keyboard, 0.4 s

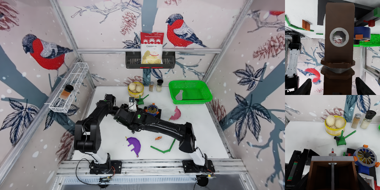R -59 654 426, -4 52 85, 100 -1 5, 66. L -72 724 429, 91 42 4, -6 3 100, 69. Camera 901, 0 76 65, 100 -1 0

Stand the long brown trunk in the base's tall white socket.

R> x41 L> x1
